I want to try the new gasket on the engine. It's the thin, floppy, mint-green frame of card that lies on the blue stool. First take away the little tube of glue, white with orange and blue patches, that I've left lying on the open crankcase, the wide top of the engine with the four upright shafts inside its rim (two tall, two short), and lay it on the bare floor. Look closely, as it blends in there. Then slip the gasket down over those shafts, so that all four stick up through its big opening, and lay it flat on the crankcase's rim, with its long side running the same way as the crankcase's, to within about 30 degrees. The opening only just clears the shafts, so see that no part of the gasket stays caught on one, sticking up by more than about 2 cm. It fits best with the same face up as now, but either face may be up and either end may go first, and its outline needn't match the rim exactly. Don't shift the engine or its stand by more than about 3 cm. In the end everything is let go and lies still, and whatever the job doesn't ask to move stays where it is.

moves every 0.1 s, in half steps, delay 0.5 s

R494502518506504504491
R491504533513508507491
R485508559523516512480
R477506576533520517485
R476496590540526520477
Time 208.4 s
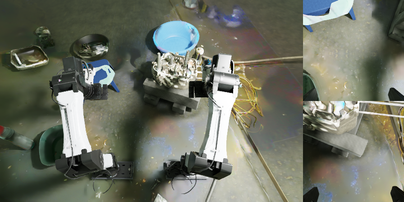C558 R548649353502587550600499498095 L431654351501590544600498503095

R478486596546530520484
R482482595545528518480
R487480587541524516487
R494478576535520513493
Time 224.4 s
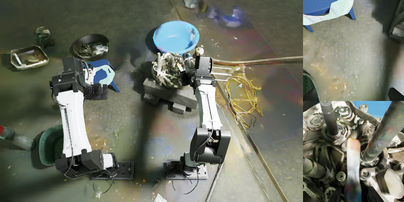C558 R535664391481564575595493530036 L431654351501590544600498503095

R502502500500502500495
R502504500500502500490
R500504500500500502490
R500504498498500502490
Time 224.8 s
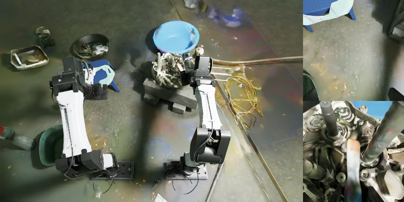C558 R534664391482563575595493529036 L431654351501590544600498503095

R500504498498500500490
R500506498498500500490
R500506498498500500491
R500506498498500500492
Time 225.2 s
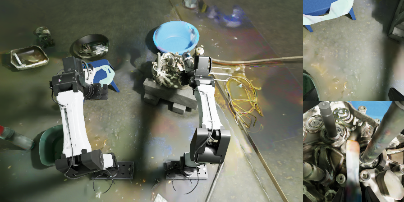C558 R534664392483563576596493528027 L431654351501590544600498503095

R500506498498500500495
R500506498498500500493
R500506498498500500495
R500506498498500500495
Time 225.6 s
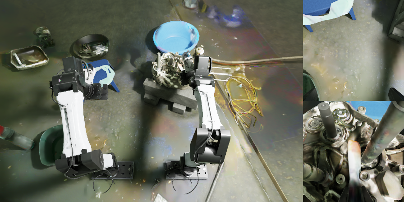C558 R534664392483563576596493527017 L431654351501590544600498503095

R500506498498500500505
R500506498
R500506498
R498506498
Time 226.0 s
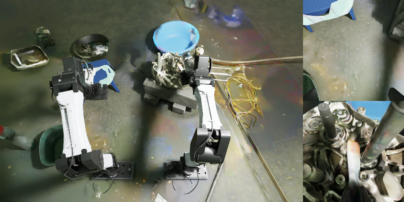C558 R535664392483563576596493527015 L431654351501590544600498503095

R500506498
R500506498
R500506496
R500506496
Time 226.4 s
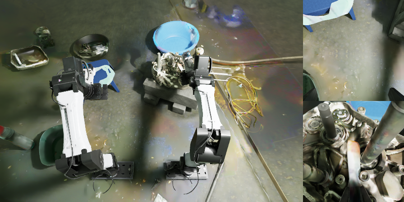C558 R535664392483563576596493527015 L431654351501590544600498503095

R500504496
R500506496
R500504496
R500506496
R498504496
R500494496
R501484494
R503472488
R504460482
R506446476
R509430469
R507430470
R506440474
R504454478506498501505
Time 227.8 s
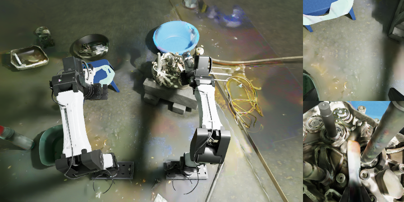C558 R535664391483564575596494527015 L431654351501590544600498503095

R503452492512498501500
R502444500516498499505
R502444502516498499505
R500446504516498499500
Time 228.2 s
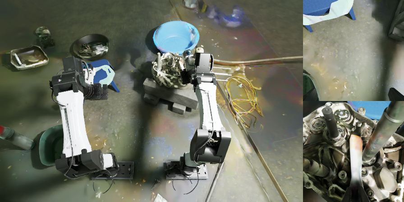C558 R535661389483566573596495527011 L431654351501590544600498503095

R497454506516496499505
R497474506510498501500
R499488506506498501505
R499496508
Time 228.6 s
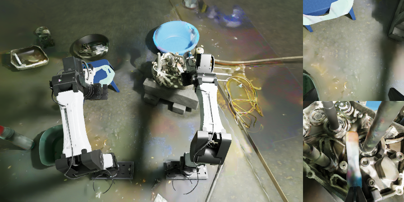C558 R535661387483569571596496527004 L431654351501590544600498503095

R501498508
R501500506
R502502504
R500504504
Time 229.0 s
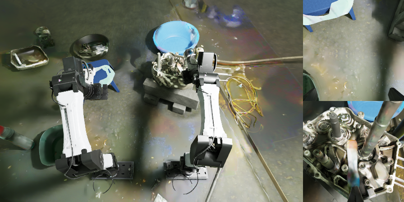C558 R535656386482564574596494528000 L431654351501590544600498503095

R500504502
R500506502
R500506502
R500506502
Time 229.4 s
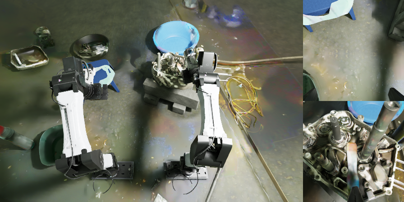C558 R535655387482563576596494528000 L431654351501590544600498503095

R500506502
R500504500
R500504500
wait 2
R502506498498502500522
R502510496498502500522
R500522502496498502527
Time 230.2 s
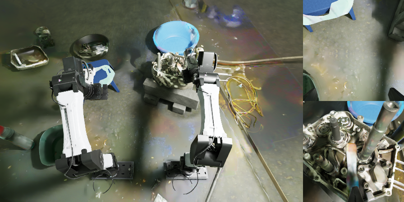C558 R535655387482563576596494528000 L431654351501590544600498503095

R497534508494496503514
R495546512494496505512
R493550511494496505506
R493548507494496503500
R496530506
R496526504
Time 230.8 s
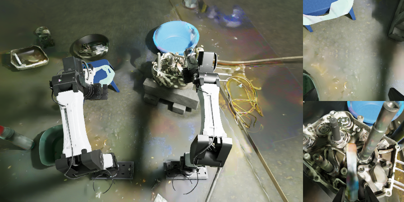C558 R535655388482563575596494528031 L431654351501590544600498503095

R496526502
R494532501
R494536503
R496536504
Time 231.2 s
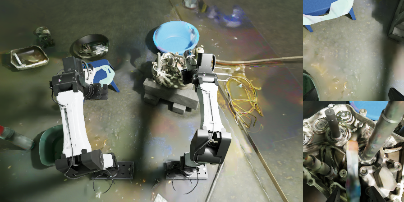C558 R535660390480565574595496530040 L431654351501590544600498503095

R496532502
R496524500
R496520498
R496518498
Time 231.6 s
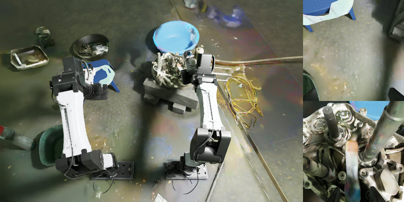C558 R535662391479564574595496530040 L431654351501590544600498503095

R496520496
R496520496
R496518496
R496510496
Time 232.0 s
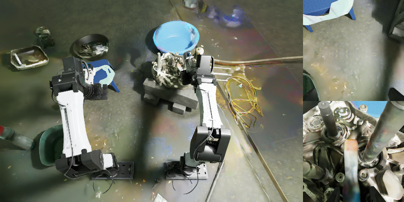C558 R535664392479564574595496530040 L431654351501590544600498503095

R496510496
R497510494
R497510494
R497510494
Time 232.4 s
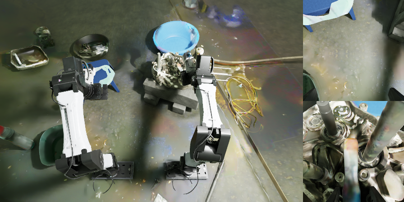C558 R535665392479564574595496530040 L431654351501590544600498503095

R497510494
R499510494
R499510494
R499510494
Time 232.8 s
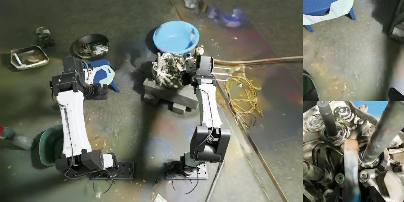C558 R535665392479564574595496530040 L431654351501590544600498503095

R499510494
R499510494496500502495
R499510494496500502495
R499510494496500500490
R503508494496502500490
R504508494496502498490
R508508497496504498490
R510508497496504498490
R510506497498504498490
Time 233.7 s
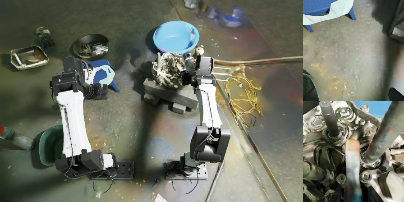C558 R534665392478563574595497531034 L431654351501590544600498503095

R508504499498504498491
R508504499498504498495
R508504499498504498495
R508504499498504498495
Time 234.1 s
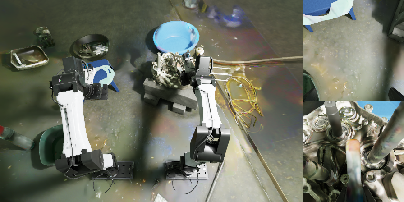C558 R533665392476563574595498532019 L431654351501590544600498503095

R508504499498502498505
R506504499
R504502498
R504502498
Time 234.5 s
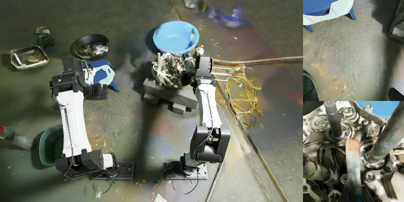C558 R533665392476563574595498532019 L431654351501590544600498503095

R504502498
R504502498
R504502498
R504502498
R504502498
R504502498
R504502498
R504502498
R504494498
R502484500
R502474498
R500466500
R501448494
R503432488506500503500
R501434488508500503500
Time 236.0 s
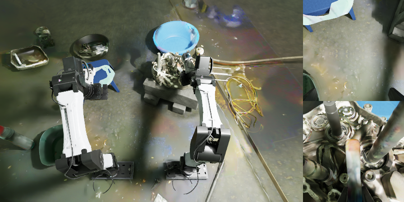C558 R534665391478564574595497532019 L431654351501590544600498503095

R499436488512500503500
R499438488514498503500
R499438488514498503500
R499438488514498503500
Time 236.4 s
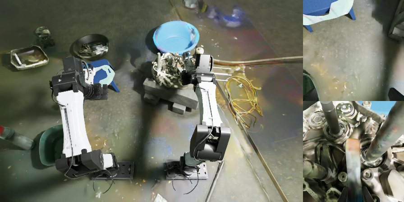C558 R534665391479567571595497531019 L431654351501590544600498503095

R497438488514498503500
R497438490514498503500
R497438488514498503500
R499438490514498503500
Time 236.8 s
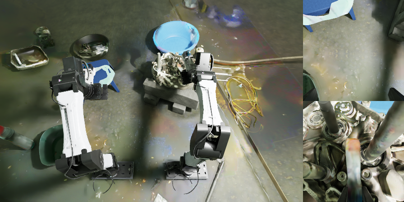C558 R534665391479569570595498531019 L431654351501590544600498503095

R497438490514498503500
R499438490514498503500
R497438490514498503500
R497438490514498503500
R500500500500500500500
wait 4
R500494500500500500514
R500492500500500500508
R498484502502498502511
R488478503503494506505
R485474507505494506509
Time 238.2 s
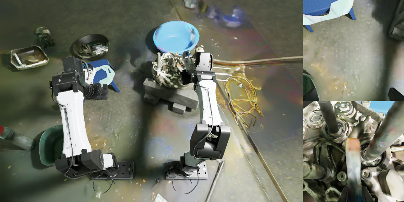C558 R534665391479569570595497531019 L431654351501590544600498503095

R479472508507492509505
R477472510509490509500
R473474512509488511500
R473474512509488511500
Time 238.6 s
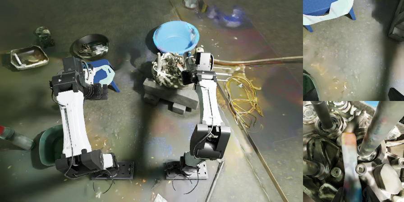C558 R537665390484571568596495527033 L431654351501590544600498503095

R473474512509488511500
R473474512509488511500
R473474512511488511500
R475474512511490509500
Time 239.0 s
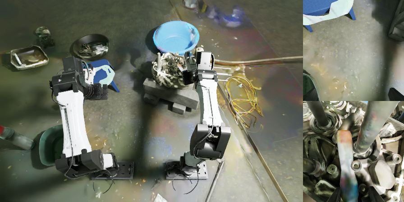C558 R538665390486572568596494526037 L431654351501590544600498503095

R475474512511490509500
R477476510509490509500
R481478510509492507500
R487478511510494505500
